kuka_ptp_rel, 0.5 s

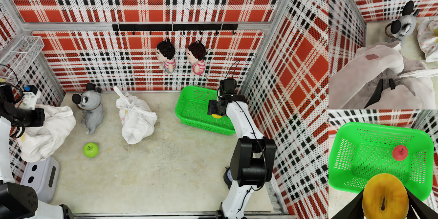R joints -3 105 92 -43 2 5, 470 -335 170, 54 -6 -84, -15 -99 -2, 63. L joints 22 85 97 -70 12 19, 334 408 290, 56 0 -83, 1 -100 0, 15. Camera -121 -64 889, 64 -1 -77, -1 -100 0

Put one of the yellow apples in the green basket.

R: PTP_REL {A1 -4.43, A2 7.35, A3 -1.42, A4 6.96, A5 1.49, A6 1.46}
R: GRIP(51.6)
L: GRIP(0.0)
